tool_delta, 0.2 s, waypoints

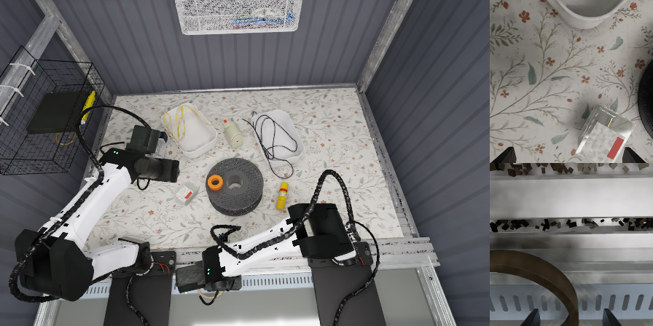R -67 849 96, 1 100 -1, 100 -1 4, 44. L -261 738 406, 10 91 40, 99 -5 -14, 76. Camera 871, -1 86 51, 100 1 0

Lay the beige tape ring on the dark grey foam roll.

R500502511500500500488 L500500500500500500501
